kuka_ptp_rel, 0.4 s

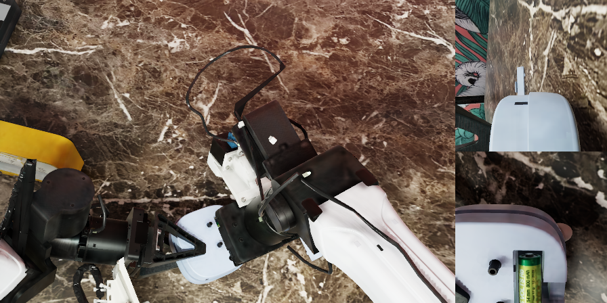R joints 43 110 78 -51 -22 6, 229 3 64, -18 35 -92, 59 -71 -38, 0. L joints -28 102 11 61 48 104, 199 56 44, 16 -93 -33, -23 29 -93, 38. Camera 124 -13 754, 30 8 -95, 25 -97 0

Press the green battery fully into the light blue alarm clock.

R: PTP_REL {A1 -0.05, A2 1.79, A3 1.30, A4 0.47, A5 -0.01, A6 -0.06}
L: PTP_REL {A1 0.00, A2 -0.15, A3 0.05, A4 -0.31, A5 -0.01, A6 0.02}
L: GRIP(21.9)
